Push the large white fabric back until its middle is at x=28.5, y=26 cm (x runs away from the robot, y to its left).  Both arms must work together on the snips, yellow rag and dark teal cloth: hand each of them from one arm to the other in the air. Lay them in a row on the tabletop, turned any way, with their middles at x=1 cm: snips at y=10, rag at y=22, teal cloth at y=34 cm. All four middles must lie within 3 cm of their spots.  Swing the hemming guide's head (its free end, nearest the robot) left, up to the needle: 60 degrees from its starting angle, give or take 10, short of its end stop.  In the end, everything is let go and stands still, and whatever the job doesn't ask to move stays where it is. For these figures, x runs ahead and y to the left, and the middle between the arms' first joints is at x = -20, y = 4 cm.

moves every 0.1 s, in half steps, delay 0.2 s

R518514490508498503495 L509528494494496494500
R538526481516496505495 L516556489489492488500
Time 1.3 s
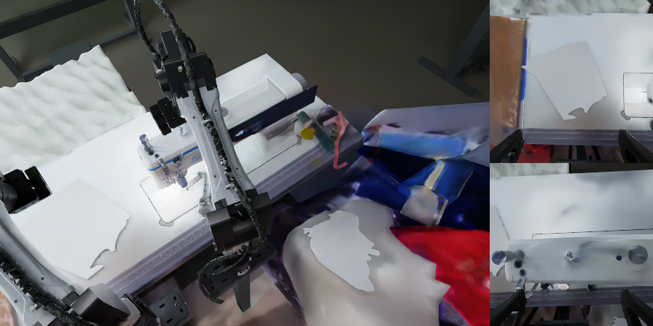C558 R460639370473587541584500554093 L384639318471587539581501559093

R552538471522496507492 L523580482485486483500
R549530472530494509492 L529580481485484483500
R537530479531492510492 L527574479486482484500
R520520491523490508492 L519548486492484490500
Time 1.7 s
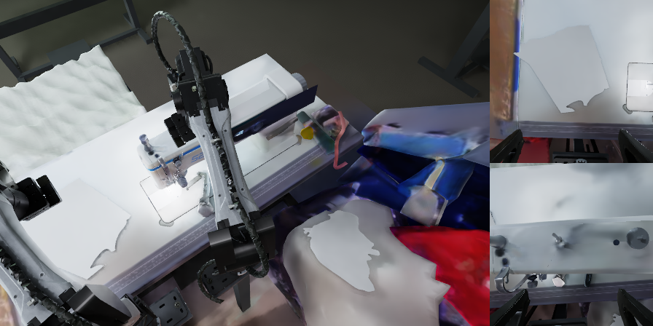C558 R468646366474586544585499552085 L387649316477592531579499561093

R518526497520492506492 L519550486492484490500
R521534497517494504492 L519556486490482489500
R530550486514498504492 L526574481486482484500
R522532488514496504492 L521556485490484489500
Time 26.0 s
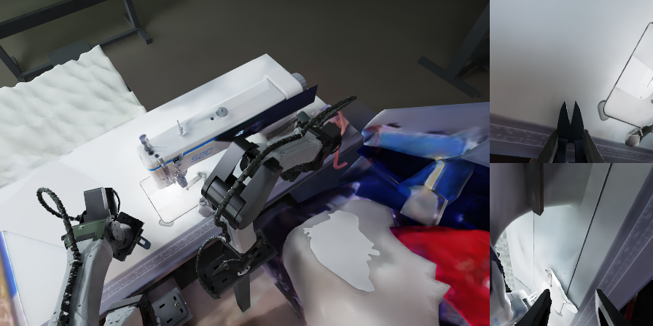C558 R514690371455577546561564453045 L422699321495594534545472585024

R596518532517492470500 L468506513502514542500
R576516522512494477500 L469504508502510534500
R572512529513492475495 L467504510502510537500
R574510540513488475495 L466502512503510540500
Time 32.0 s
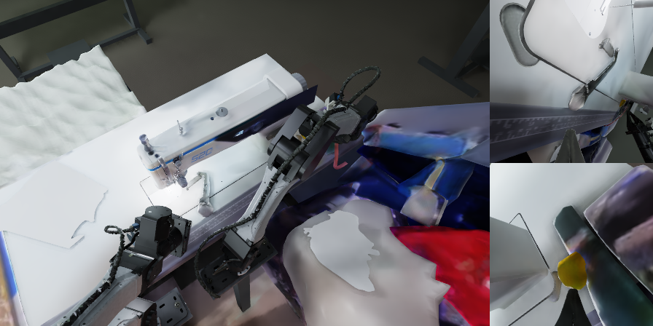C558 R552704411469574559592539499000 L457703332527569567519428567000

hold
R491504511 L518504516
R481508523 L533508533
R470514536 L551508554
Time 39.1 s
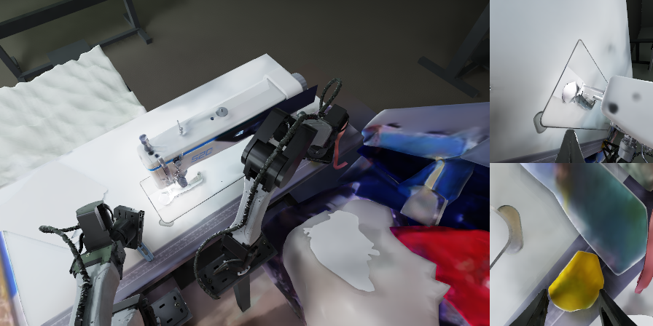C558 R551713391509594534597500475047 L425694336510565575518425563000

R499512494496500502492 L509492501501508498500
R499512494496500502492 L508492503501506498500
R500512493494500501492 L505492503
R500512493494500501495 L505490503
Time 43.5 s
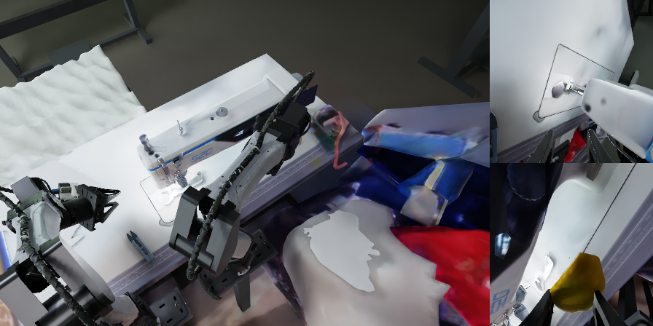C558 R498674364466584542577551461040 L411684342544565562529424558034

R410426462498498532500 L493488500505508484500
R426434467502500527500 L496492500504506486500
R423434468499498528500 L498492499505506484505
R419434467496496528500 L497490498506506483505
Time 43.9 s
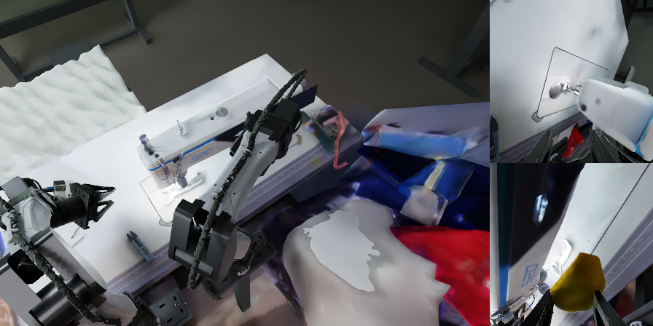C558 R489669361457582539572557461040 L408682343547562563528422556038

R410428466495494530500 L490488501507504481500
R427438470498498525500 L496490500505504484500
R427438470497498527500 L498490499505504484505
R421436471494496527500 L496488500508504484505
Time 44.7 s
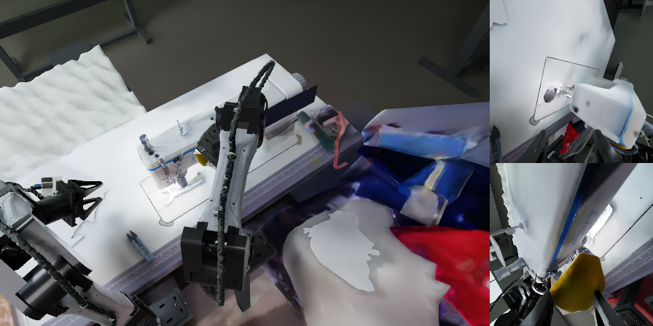C558 R466656354437574523564567461040 L401679345553553566524416548047

R413434476493490526500 L488488500509500482500
R433440483497494524500 L494490498506500483500
R437442476493494522500 L494490498506500483509
R434440465489492521500 L491488499509500482509
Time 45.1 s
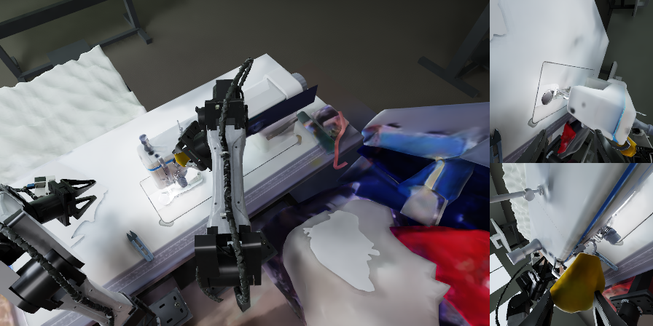C558 R456652351431571514562568460040 L397678345554549568522414545047

R423434453488486523500 L487488499509500482505
R441442462492492521500 L492492497508500484500
R447444457490492520500 L492492497508498484505
R444440450488490519500 L491490499509498482505
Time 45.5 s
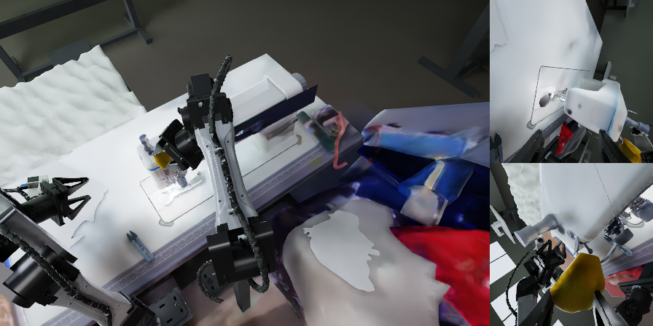C558 R446648347427568503561568459040 L393677346555545570520411541055

R435434438485486519500 L484488499510496480500
R451440450488490519500 L488490500509498482500
R459442445485490516500 L489490498509498482505
R460442437481488514500 L489488498509496482505
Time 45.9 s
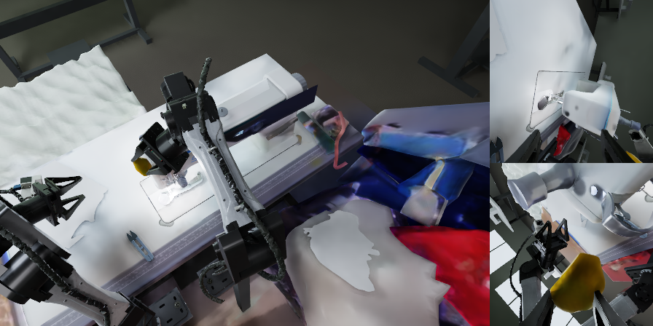C558 R436643338424564489562566458040 L389676346555540573517409537059

R454436419480482513500 L482488498509496482500
R470444439485490512500 L489492498506496483500
R469448440479490510500 L487492499509496482505
R461450438473488509500 L483490496510494480505
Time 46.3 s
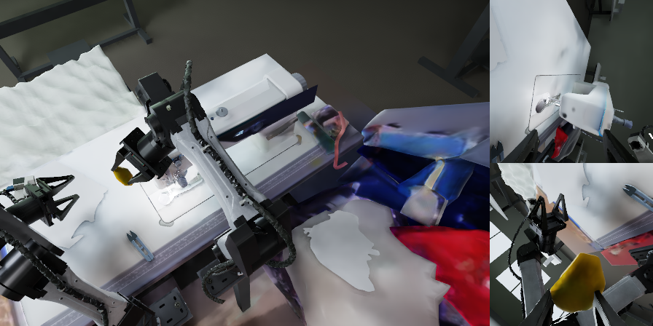C558 R429639329425562476565563457040 L385675346555536576515407533063

R459452438473486509500 L481490497510494480500
R448454448467488507500 L476490497512492481500
R439458459462490507500 L476490497512490481500
R424466478457490504500 L476490497512490481506
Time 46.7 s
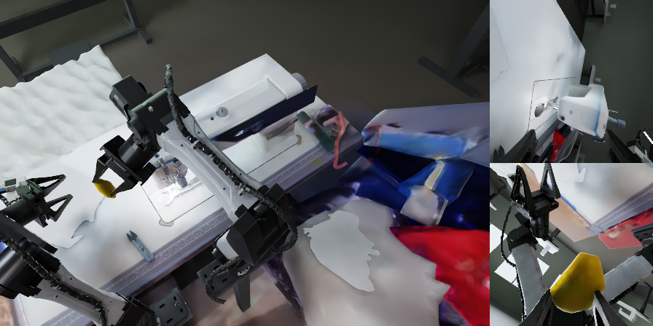C558 R423638323428560464569555454040 L381674346554531578513405529068

R419476496456492503500 L478490498511492483506
R438472504466496505500 L487492499508494484500
R448476512470498507500 L494494498506496483500
R450474518471500505500 L499496497505496482500
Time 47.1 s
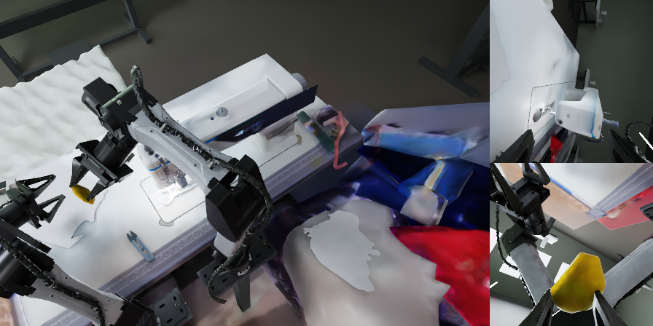C558 R411640322434555449574540446040 L376674345551526582511403524073

R445480531469502504500 L497496498504496483500
R462478523475502506500 L499498497502496482500
R471488527477504507500 L501496498501496484500
R476488534477506507500 L506498499501496484500
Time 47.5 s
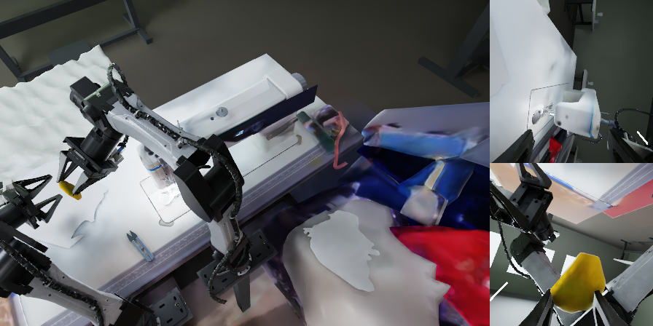C558 R400645328437549440576526441040 L374673345551523583510403521073

R466496550473506504500 L506498499501496484500
R473494539478506505500 L506500499500496486500
R476498537477506507500 L506500499500496486500
R481498538474506507500 L507502497498498485500
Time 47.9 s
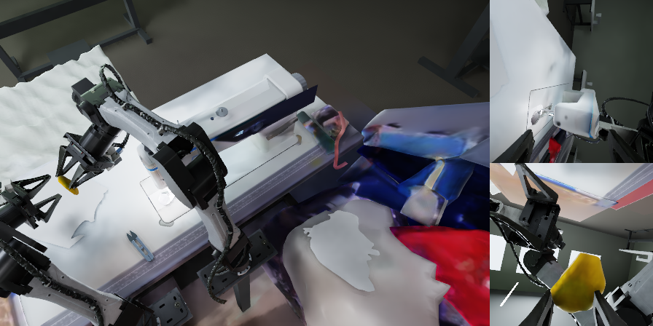C558 R395649334436545438575518436040 L374673345550522583509403521073

R475504550472508506500 L507502497497498486500
R480500542477506507500 L506504499498500489500
R484504540477508507500 L503504499
R485500538476508508500 L503504499
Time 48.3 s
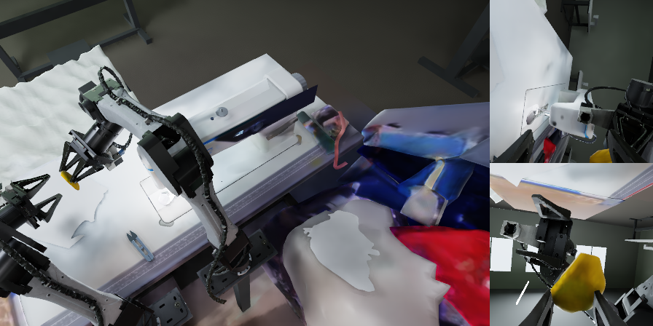C558 R391657342435540435573508432040 L374672345551520584504402521073

R481508549473510509500
R485502542477508507500
R488506542477508507500
R491498537479510508500
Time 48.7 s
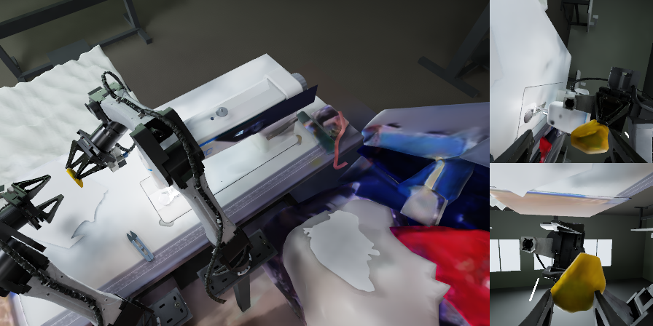C558 R388665349434534433570499429040 L375673345551519584501402521073

R492496535477510509500
R493496533479510508500
R493494529480508506500
R494480520486506508500
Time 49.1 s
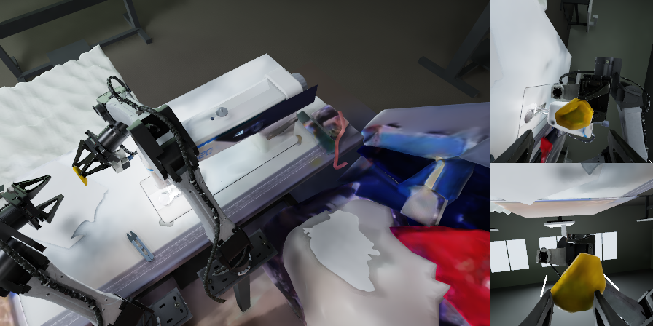C558 R386672355432529433568491427040 L375673345551519584502402521073

R489470510487506509500
R486462500489506510500
R483464496490504508500
R484464495490504508500
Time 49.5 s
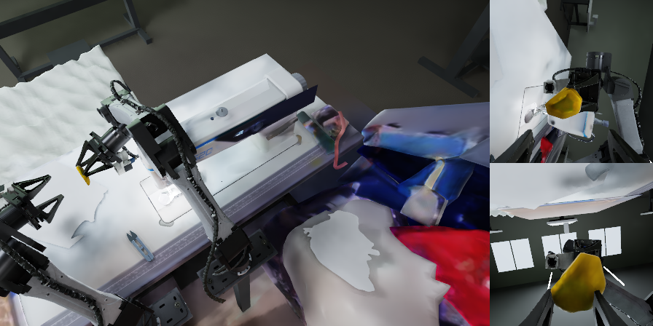C558 R384676358430526434566487426040 L375673345551519584502402521073

R483458489490502508500
R483460487490502508500
R484456485490502508500
R490452489492502509500
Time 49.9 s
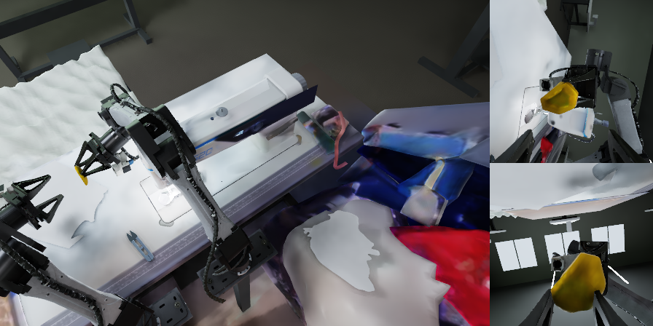C558 R382678358429525434564485425040 L375673345551519584502402521073

R495444492495502511500
R498438492497500512500
R501436491497500512500
R502434489498500511500
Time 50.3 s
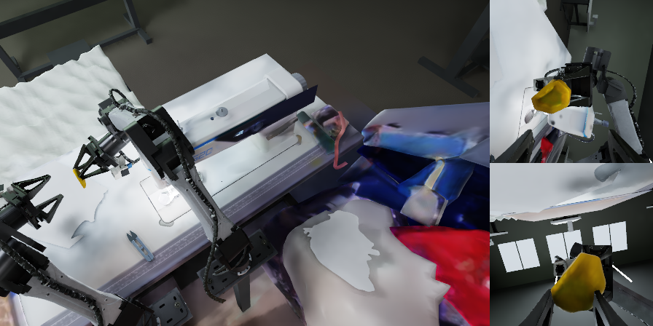C558 R380681358428525435563482424040 L375673345551519584502402521073

R504436490498500511500
R504442490500498512500
R503458492499498509500
R502480494
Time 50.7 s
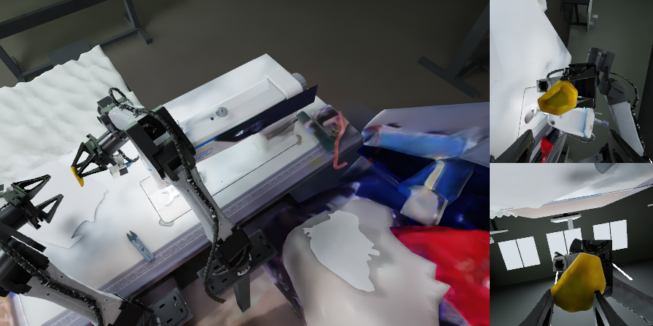C558 R380677358428523435563483424040 L375673345551519584502402521073

R499494497
hold
hold
hold
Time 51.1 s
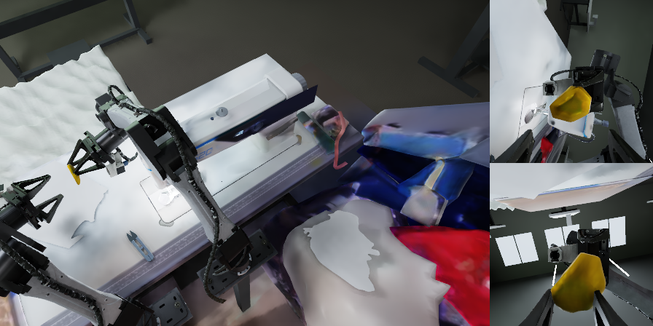C558 R381673356428520434564483425040 L375673345551519584502402521073

hold
hold
hold
hold
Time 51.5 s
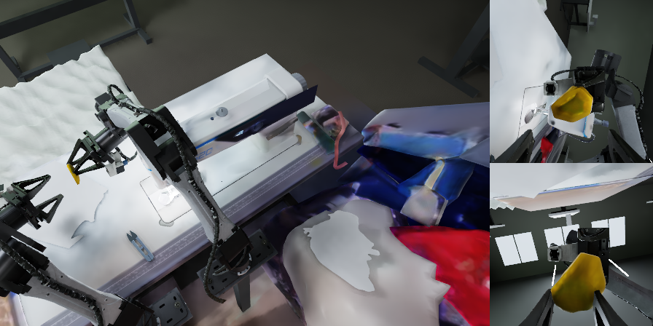C558 R381672356428520434564484425040 L375673345551519584502402521073

L512504519502500504500
L521506535505500508500
L521504535507500507500
L520490539510500511500
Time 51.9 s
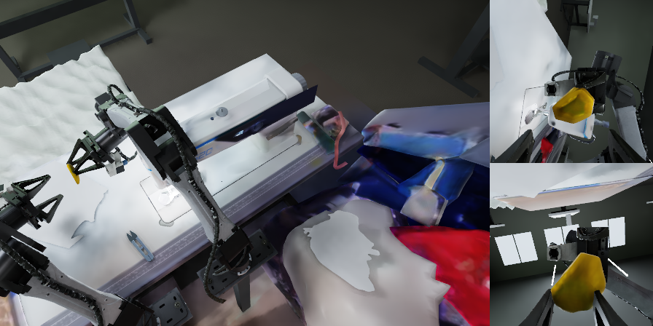C558 R381672357428520434564485425040 L375675346551520584501402522073

L511480535512498510500
L511482531512496508500
L508480529512498508500
L507478526513498506500
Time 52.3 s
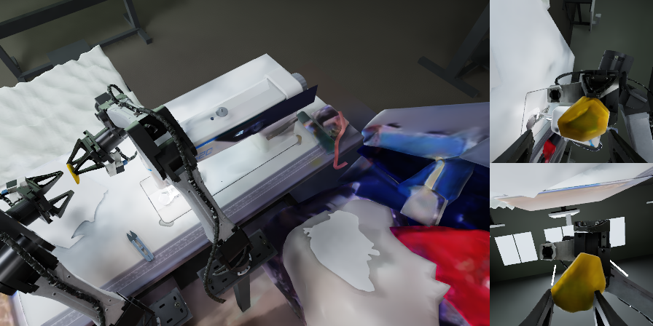C558 R381672357428520434564485425040 L379677351551521583504403522073

L506478525511498505500
L510478521510498504500
L510474521511500505500
L515476521510502506500
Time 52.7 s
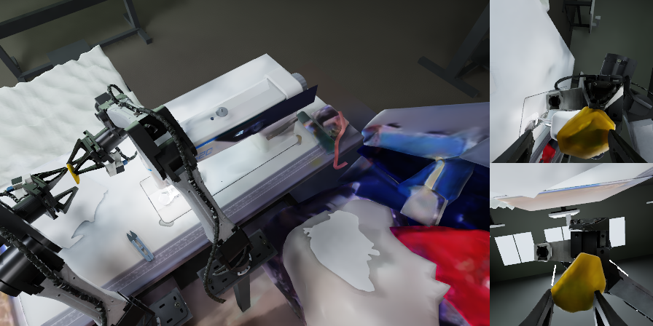C558 R381672357428520434564485425040 L380678354550521584504402522073

L514476519510504506495
R499502497 L514476511508504505495
R499502494 L515476510508504505492
R499500494 L515478507508504505492
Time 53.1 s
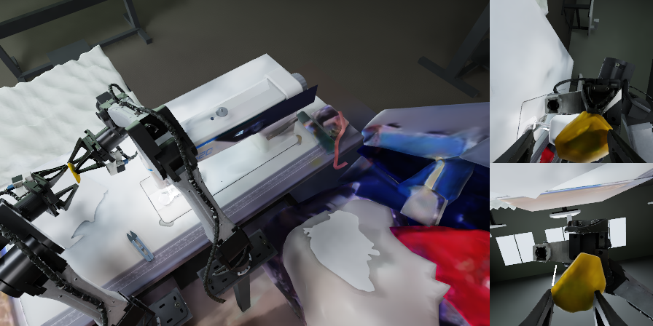C558 R381673357427520435564485424040 L380678356548520585503402521070

R499500494 L515480507507504507492
R499498494 L516482505507504507492
R499500494 L517484504506504506492
R498500496 L515486502505504503492
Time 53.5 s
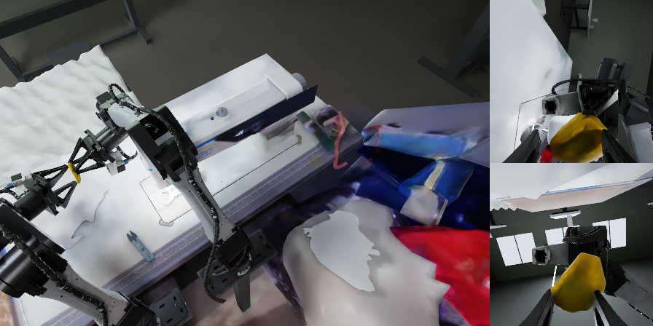C558 R381673357427521435564485424040 L379677356548519585504402519058

R498500496 L512492503503504502492
R497500498 L512496503503504499492
R497500498 L512498503501504498492
L511502502500504496492
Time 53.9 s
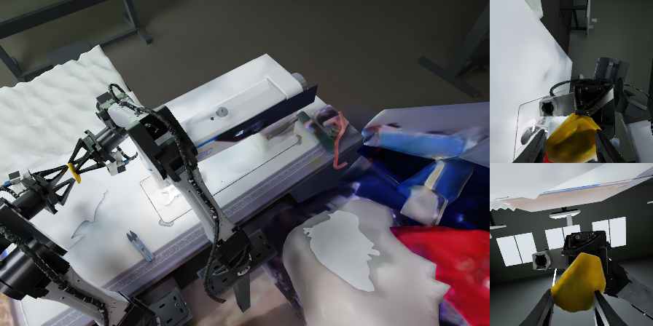C558 R381673357427520434564484425040 L380675356548519586507402518048

L511504502499502494492
R497500498 L509504501499502494492
R497498498 L509506501499502494492
R497498498 L510508499497502493492
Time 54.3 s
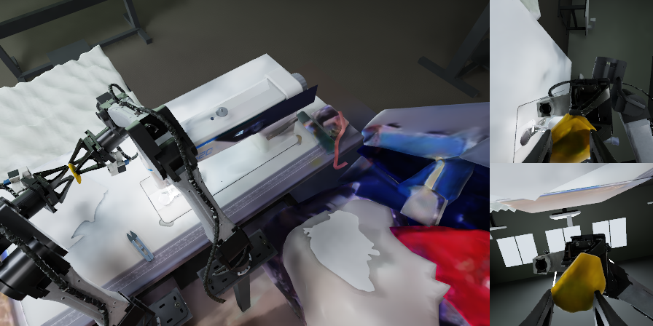C558 R381673357427521435563483424040 L380674357548519586509402516036

R497498498 L510510499497502493492
R497498498 L507512500496502495492
R497498498 L507512500496502495492
R497498498 L507512500496502495492
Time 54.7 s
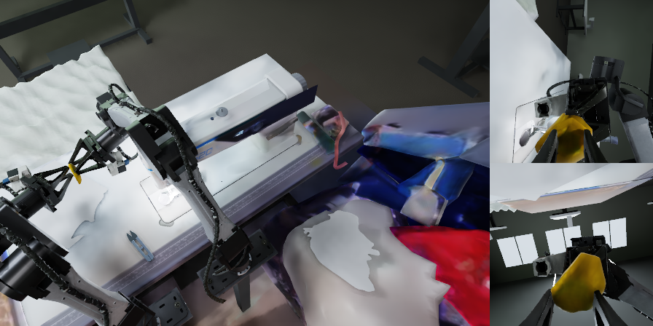C558 R381673357427521435563484424040 L380673357548518586509402515024

R497496498 L507512500494502494492
R497496498 L507512500494502494492
R497496498 L507512500494500494493
R498496496 L506512502496500495495
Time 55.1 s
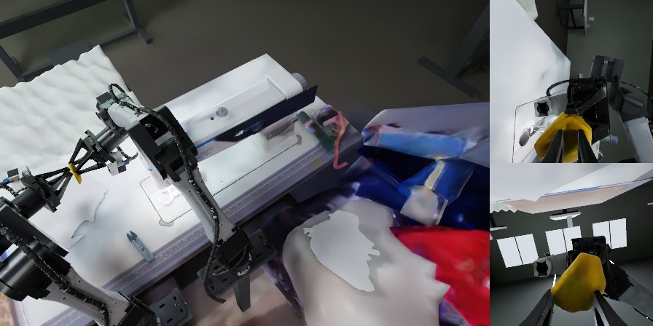C558 R381673357427522435563484424040 L380673357548517586509402515015

R498496496 L506512502496500495495
R498496496 L506512502494500494495
R498496496 L506512502494502494500
R498496496 L506512502494502494500
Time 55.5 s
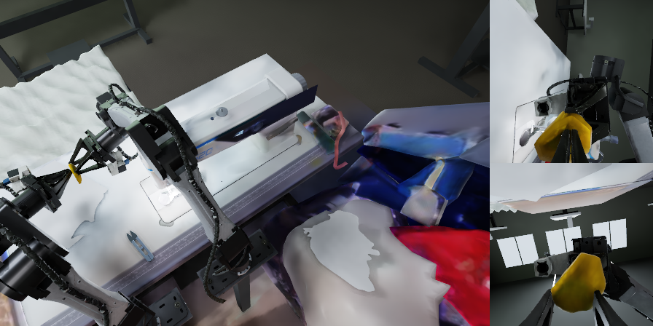C558 R381673357427522435563484424040 L380674357548517586509402515000

R498496496 L504510500494502494500
R498496496 L504510500494502494500
R498496496 L504510500494500494500
R498496496 L506510502494500494500
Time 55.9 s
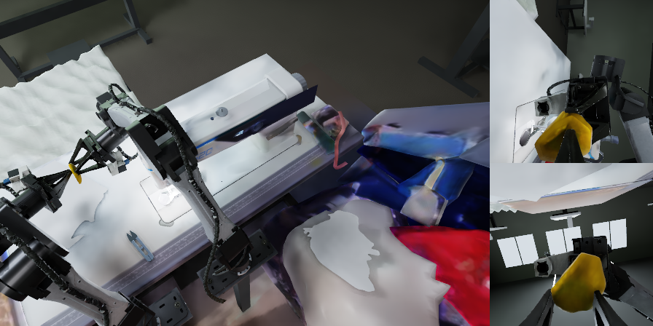C558 R381673357427522435563484424040 L380674357548518586510402515000

R498496496 L504512500495500492500
R498496496 L504512500495502492500
R498496496 L506512502494502494500
R498496496 L504512500494502494500
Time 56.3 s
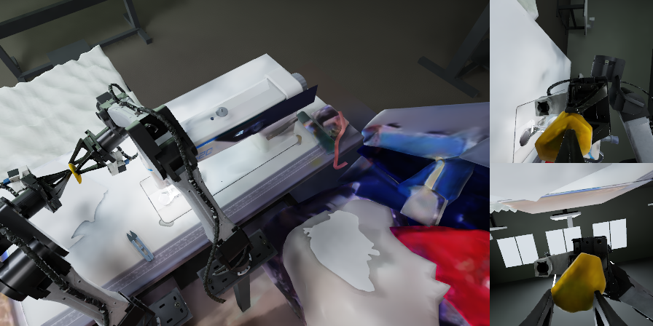C558 R381673357427522435563484424040 L380674357548518586509402515000

R498496496 L504510500495500492500
R498496496 L506512502495500492500
R498496496 L506512502495500492500
R498496496 L506512502495502492500
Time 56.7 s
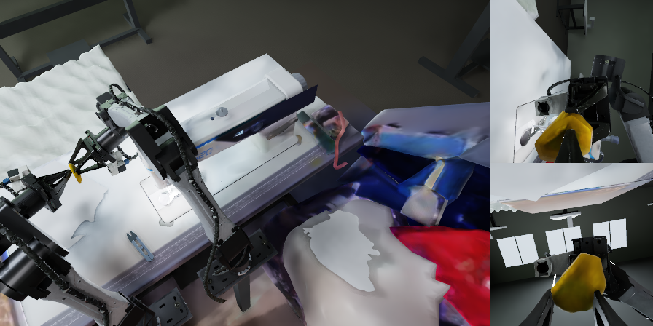C558 R381673357427522435563485424040 L380674357548518586510402515000

R498496496 L506512502494502494500
R499496494 L507512500494502494500
R498496496 L504512500494502494500
R498496496 L504512500495502492500
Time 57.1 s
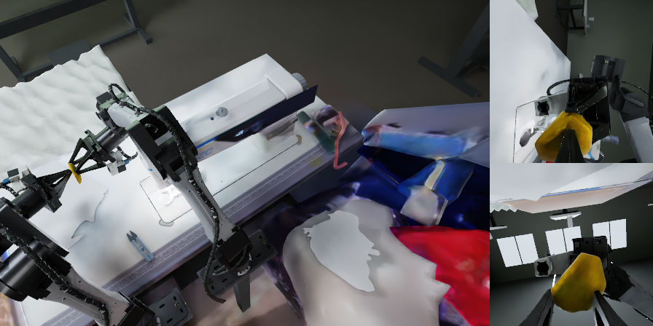C558 R381673357427522435563485424040 L380674357548518586510402515000

R498496496 L504512500495500492500
R498496496 L506512502495500492500
R498496496 L506512502495500492500
R499496494 L507512500494502491500
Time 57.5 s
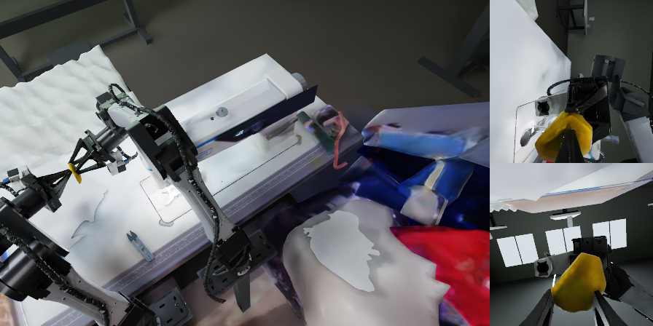C558 R381673357427522435563485424040 L380673357548518586510402515000

R499496494 L507512500494502491500
R499496494 L506512502494502494500
R499496494 L506512502495502492500
R498498496 L506512502495502492500
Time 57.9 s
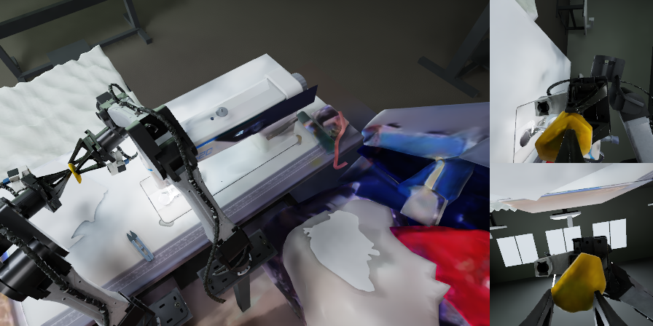C558 R381673357427522435563485424040 L380673357548518586510402515000

R498496496 L502510494495502492511
R499496494 L499510487495502492511
R499496494 L496508483495502492508
L494510487495500492500
R499504497 L492514483495500490510
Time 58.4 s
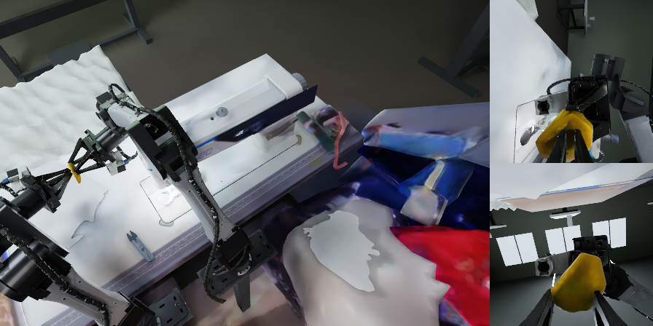C558 R381672357427520435564485424040 L380673356548518586511402515010

R500504500 L490514482495500490510
R501504503 L488512481495500490506
R501506503 L486510484496498491500
R502506504 L488510485498498492540
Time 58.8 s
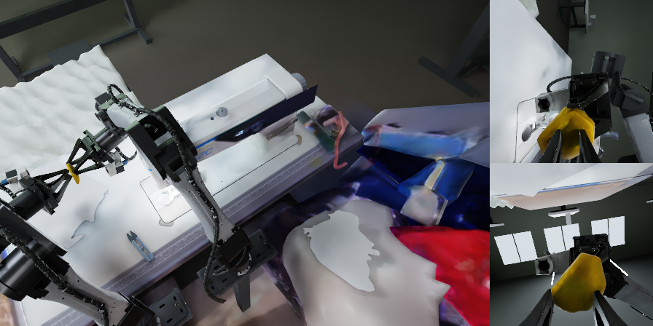C558 R380672356428519434565485425040 L380673355549519585511402516019

R503506507 L488510490498498492540
R505508508 L488508492498498492540
R506508509502504494500 L483508496500496496520
R509508515502506494500 L471508493499494497511
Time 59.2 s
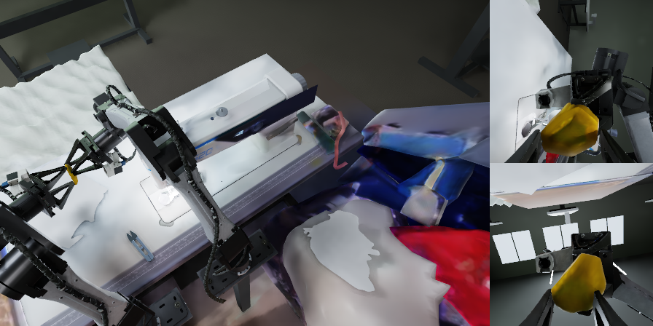C558 R379671355429518432566485426040 L383673354552519584508402517067

R509508515500506496500 L471508493
R510506511 L475506494
R508500510 L485502493
R506496506 L497500498
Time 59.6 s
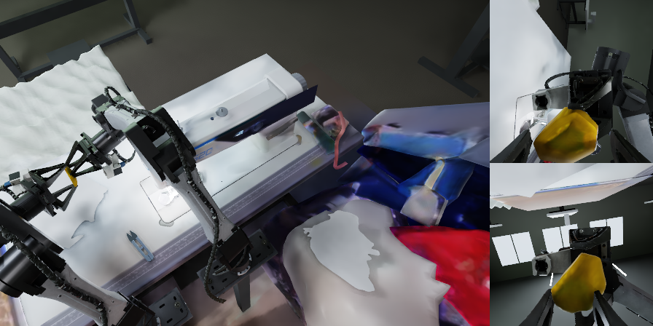C558 R380673355428520433565484426040 L380674353551518584507402517077

R503494502
R501494498
R501492498
R499492497
